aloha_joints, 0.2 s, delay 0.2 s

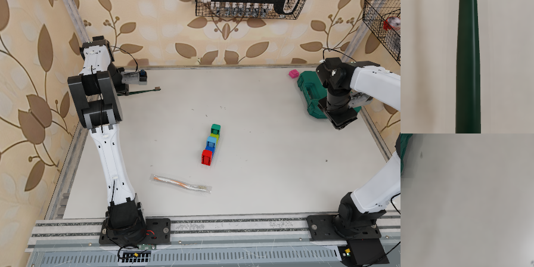R joints 5 95 72 -62 25 78, 319 -347 123, 12 -41 -90, -96 -28 0, 58. L joints 15 139 127 -65 12 94, 518 403 74, 26 -14 -96, -96 -17 -23, 13. Camera -175 122 748, 58 -1 -81, -2 -100 0
[0.259, 2.428, 2.220, -1.133, 0.205, 1.643, 0.14, 0.086, 1.658, 1.257, -1.076, 0.444, 1.364, 0.62]

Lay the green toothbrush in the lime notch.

[0.150, 2.195, 1.986, -1.117, 0.178, 1.579, 0.00, 0.086, 1.658, 1.257, -1.076, 0.444, 1.364, 0.63]
